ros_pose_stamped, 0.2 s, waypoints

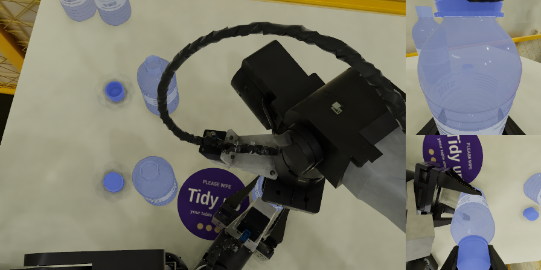R 211 -117 152, 0 -1 -100, 99 -13 0, 31. L 206 -115 49, 87 -50 -5, -50 -87 0, 58. Camera 92 -22 701, 29 4 -96, 13 -99 0
right_pose: {position: {x: 0.2111, y: -0.1170, z: 0.1524}, orientation: {x: 0.753, y: 0.658, z: -0.005, w: 0.005}}
right_gripper: {position: 0.0311}
left_pose: {position: {x: 0.2058, y: -0.1147, z: 0.0491}, orientation: {x: 0.701, y: -0.186, z: 0.665, w: 0.178}}
left_gripper: {position: 0.0579}

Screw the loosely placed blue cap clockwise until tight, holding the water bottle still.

right_pose: {position: {x: 0.2109, y: -0.1147, z: 0.1516}, orientation: {x: 0.894, y: 0.449, z: -0.006, w: -0.001}}
right_gripper: {position: 0.0203}
left_pose: {position: {x: 0.2076, y: -0.1119, z: 0.0488}, orientation: {x: 0.704, y: -0.175, z: 0.668, w: 0.168}}
left_gripper: {position: 0.0553}
